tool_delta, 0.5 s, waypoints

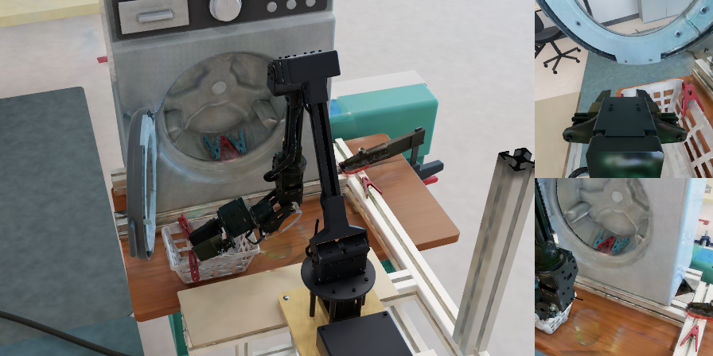R -107 821 832, -88 38 -27, -20 21 96, 31. Camera 915, 0 63 77, 100 0 0

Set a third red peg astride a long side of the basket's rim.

R487543379460469546501
